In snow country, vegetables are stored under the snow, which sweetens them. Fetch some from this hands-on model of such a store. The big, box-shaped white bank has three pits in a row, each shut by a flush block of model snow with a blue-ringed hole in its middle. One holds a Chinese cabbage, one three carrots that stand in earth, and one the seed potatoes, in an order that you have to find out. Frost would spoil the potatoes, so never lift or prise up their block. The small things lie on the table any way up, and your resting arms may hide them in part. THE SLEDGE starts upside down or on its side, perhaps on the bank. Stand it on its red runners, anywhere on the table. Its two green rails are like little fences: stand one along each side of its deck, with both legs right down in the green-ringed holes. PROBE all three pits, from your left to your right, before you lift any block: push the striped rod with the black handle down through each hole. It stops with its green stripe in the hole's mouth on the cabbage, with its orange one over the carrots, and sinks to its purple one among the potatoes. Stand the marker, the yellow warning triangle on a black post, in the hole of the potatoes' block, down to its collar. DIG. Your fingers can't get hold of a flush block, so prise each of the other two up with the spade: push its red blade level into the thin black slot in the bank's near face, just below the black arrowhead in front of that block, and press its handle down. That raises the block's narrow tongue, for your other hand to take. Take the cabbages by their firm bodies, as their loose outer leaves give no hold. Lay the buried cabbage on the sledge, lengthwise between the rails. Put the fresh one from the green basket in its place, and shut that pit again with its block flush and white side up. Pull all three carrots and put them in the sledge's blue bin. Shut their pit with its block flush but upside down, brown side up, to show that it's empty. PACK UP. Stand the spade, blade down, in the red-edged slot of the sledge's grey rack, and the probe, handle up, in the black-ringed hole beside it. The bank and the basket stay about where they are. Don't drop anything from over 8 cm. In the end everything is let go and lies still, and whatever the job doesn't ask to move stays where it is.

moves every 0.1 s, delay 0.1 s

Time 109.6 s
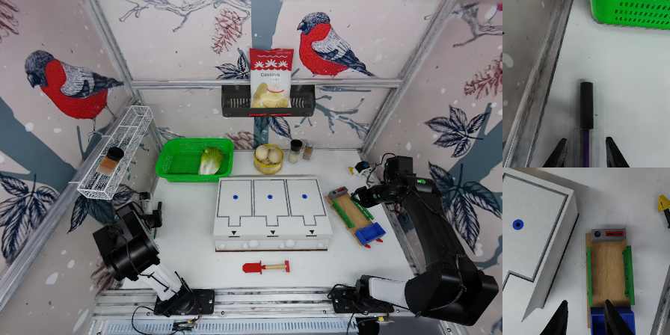C550 R597670355481587546593501536034 L392715361491569572599499513034

L495511518
L493508520503500502500
L493502517503499503500
L494501515503499502500
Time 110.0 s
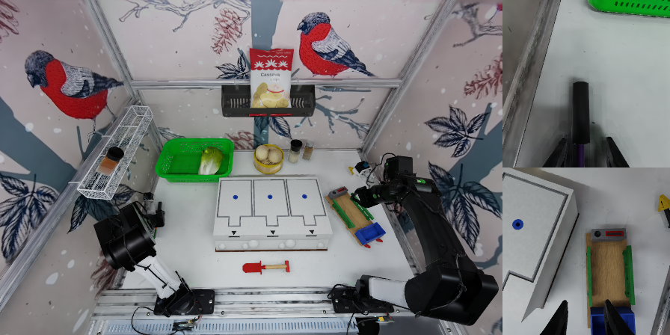C550 R597670355481587546593501536034 L392721365494570572600498510034

L494500509502498502500
L494500505501497501500
L496500502
L496500501
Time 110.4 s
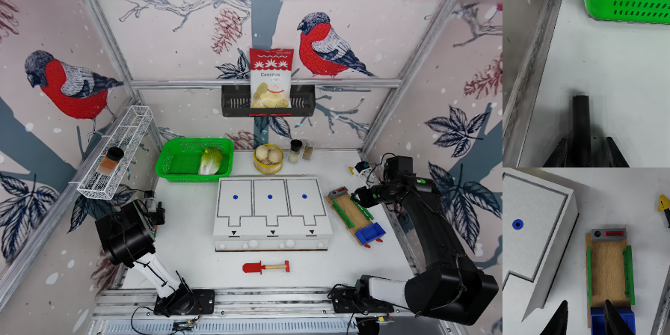C550 R597670355481587546593501536034 L392721367494568573600499509034

L496500501
L496500501
L496500501
L497500500
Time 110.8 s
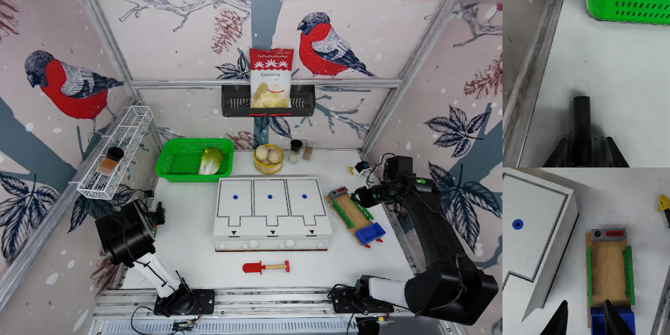C550 R597670355481587546593501536034 L392721367493568573599499510034

L497500500
hold
hold
hold
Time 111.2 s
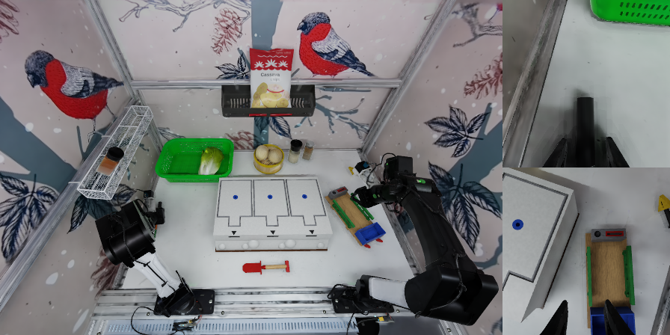C550 R597670355481587546593501536034 L391721367492568572599500512034

hold
L501495491
L502490481498500499500
L503483478499499499500
L502477477501499500500
L502481484
L504490489
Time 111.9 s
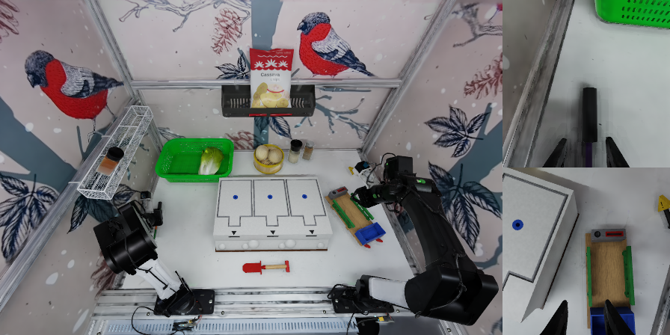C550 R597670355481587546593501536034 L390716363489568572599500515034

L507497493
L507499494500503499500
L506497495500503500500
L506497495500503500500
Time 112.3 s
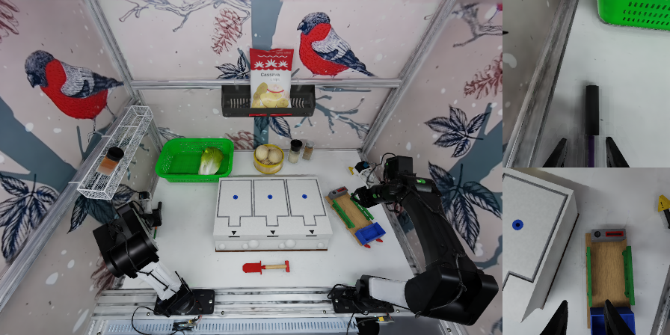C550 R597670355481587546593501536034 L390716362489569572599500515034

L505496496
L503496498
L501497499
hold
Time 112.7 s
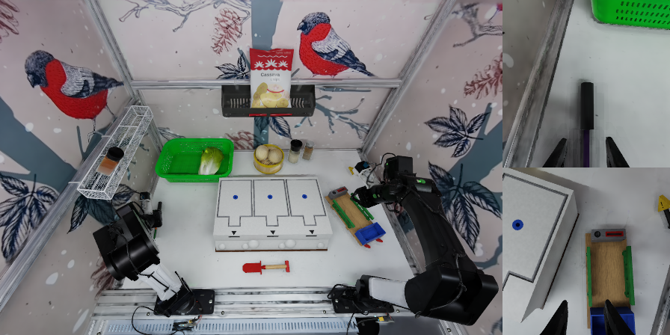C550 R597670355481587546593501536034 L392715361491569572599500513034

hold
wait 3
L499504508501501501500
L497508516502501501500
L497513519
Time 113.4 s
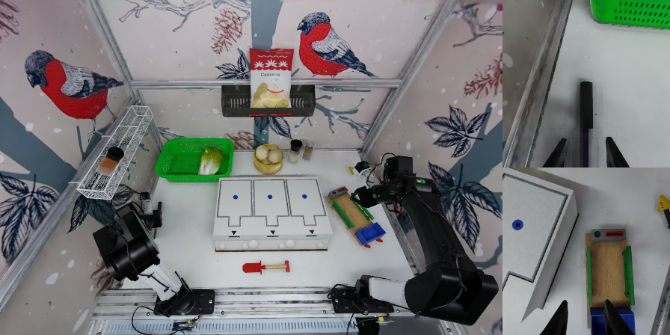C550 R597670355481587546593501536034 L392715361491568572599500513034

L496516521
L497511521501501501500
L496507520
L495503516
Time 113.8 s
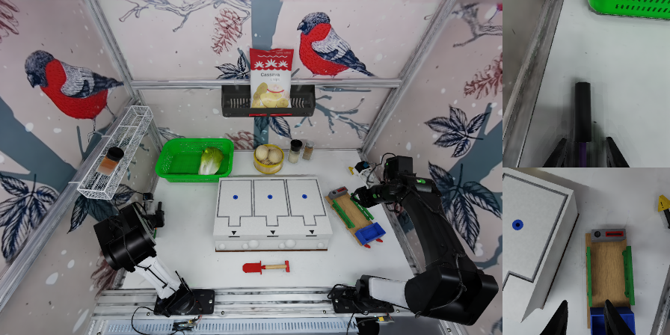C550 R597670355481587546593501536034 L392720364493569572599499510034

L496503511
L496502509
L496502508
L496502508
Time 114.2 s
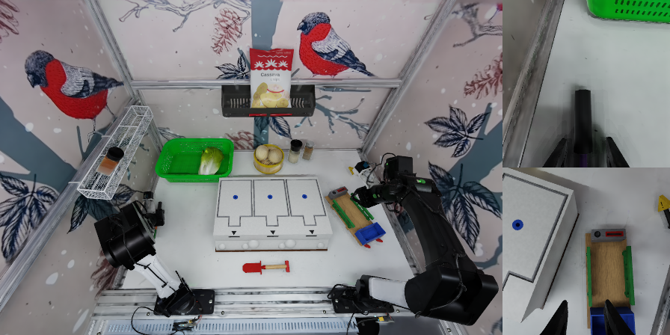C550 R597670355481587546593501536034 L392720365493568573600499510034

L496502508
L497502506
L497501504
L498500502
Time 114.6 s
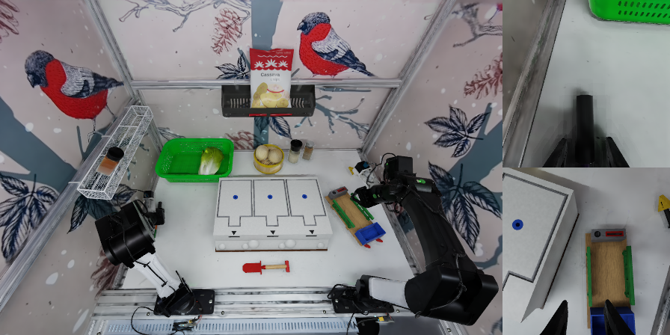C550 R597670355481587546593501536034 L391721367492568573599500511034

hold
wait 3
L502496490499500499500
L504491481498500498500
L503484477499499499500
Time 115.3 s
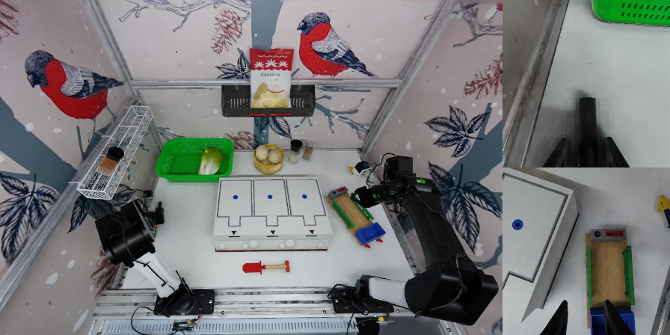C550 R597670355481587546593501536034 L391721367491568573599500512034

L503478476
L503484482
L505494487
L507502489498502498500
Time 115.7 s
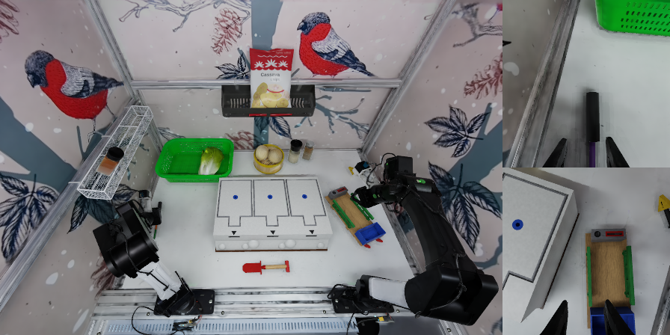C550 R597670355481587546593501536034 L390714363489567573599501514034

L507503490
L506502491
L506502491
L504500493
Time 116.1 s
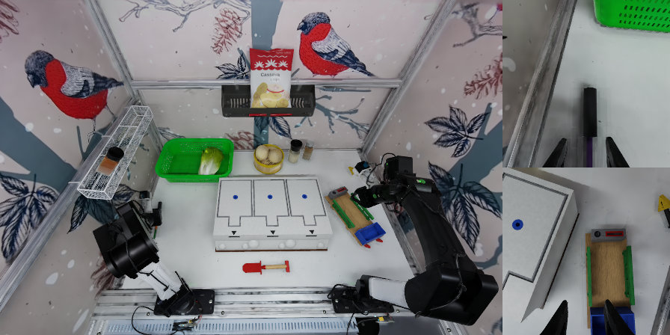C550 R597670355481587546593501536034 L391715362490568572599500514034

L502498496
L501497499
hold
hold
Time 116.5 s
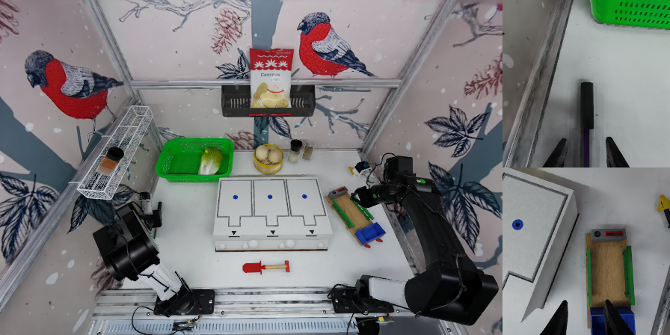C550 R597670355481587546593501536034 L392715361491568572599500512034

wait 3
L498504508501500501500
L497508516502501501500
L497513520
L496516521
L497511520501500501500
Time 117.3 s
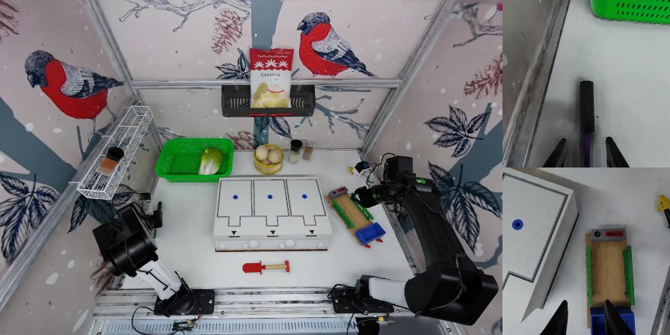C550 R597670355481587546593501536034 L392718362492569572599499512034

L495506519
L494502515
L494502512
L495502509
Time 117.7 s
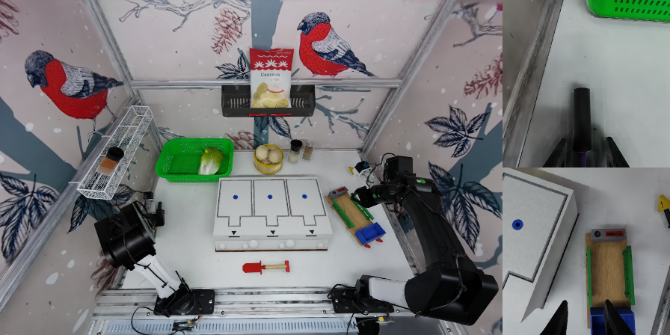C550 R597670355481587546593501536034 L392720365493569572599499510034

L495502509
L496502508
L496502508
L497501506
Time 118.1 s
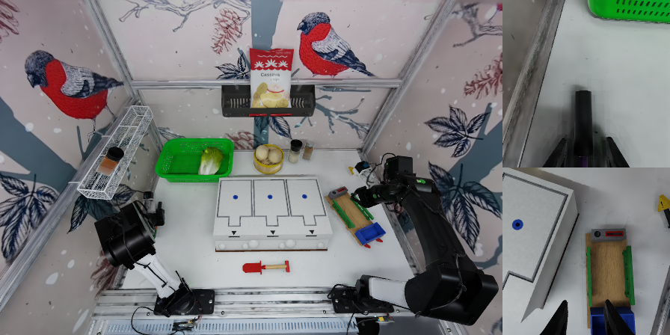C550 R597671355481587546593501536034 L392721366493568573599500511034

L497500504
L498500502
L499500501
hold
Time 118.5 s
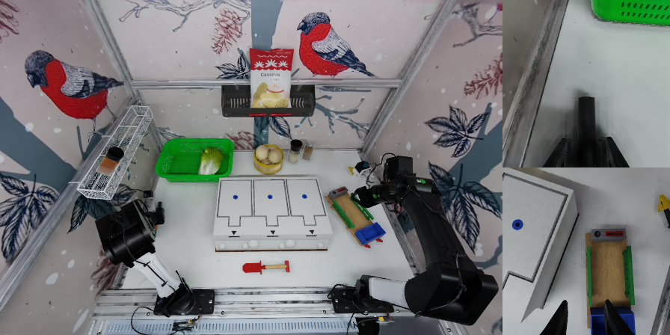C550 R597671355481587546593501536034 L391721367491568573599500512034

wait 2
L502496490499501499500
L504491481498500498500
L503484477499500499500
L503478476500500500500
L503484482
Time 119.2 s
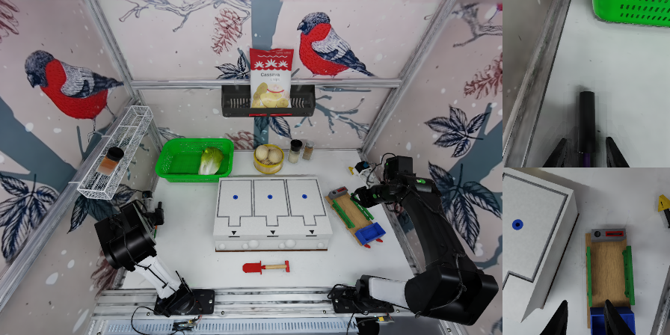C550 R597671355481587546593501536034 L391718364490568572599500513034

L505494487
L508502489498502498500
L507503490498502498500
L506502491
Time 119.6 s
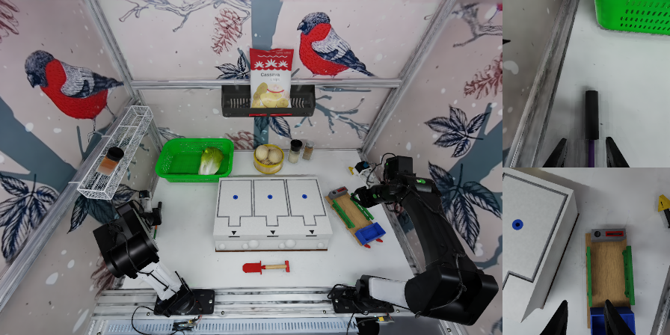C550 R597671355481587546593501536034 L390715363489568573599501514034

L505501492
L504500493
L503498496
L501498499
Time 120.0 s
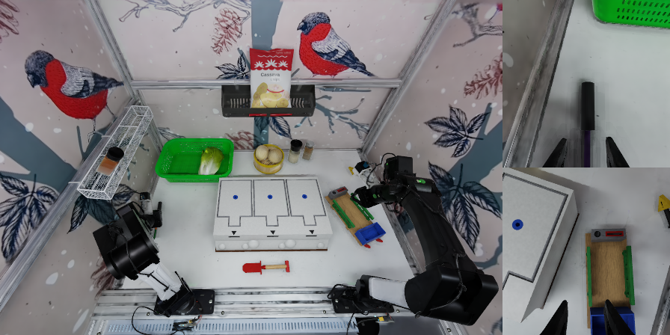C550 R597671355481587546593501536034 L391715361491569572599500513034

hold
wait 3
L499505508501500500500
L498509515502501501500
L497513519
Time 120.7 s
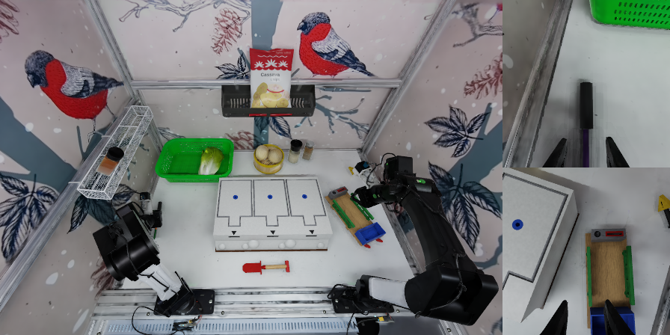C550 R597671355481587546593501536034 L392715361491568573599500512034

L496515521501500500500
L497509521
L496505520502500501500
L496503514
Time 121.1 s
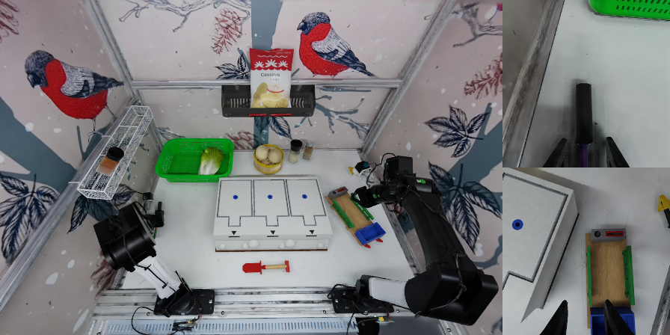C550 R597671355481587546593501536034 L392720364493569572599499511034

L496502511
L497501509
L497501509
L497501509
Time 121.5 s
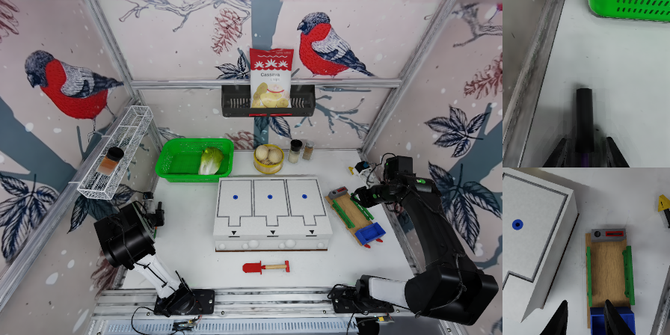C550 R597671355481587546593501536034 L391721365493569572599499510034

L497501507
L498501503
hold
hold
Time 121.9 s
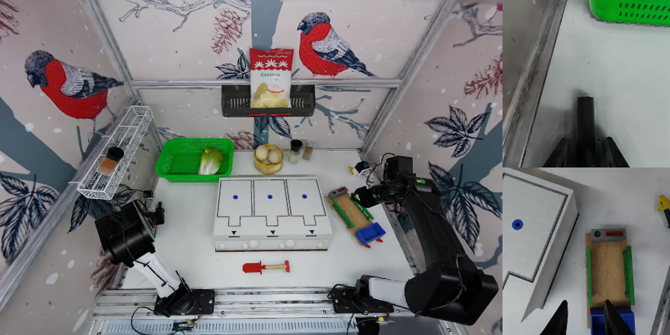C550 R597671355481587546593501536034 L391721367492568573599499511034

hold
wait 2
L502495491499500499500
L503490481498499498500
L503484477498499499500
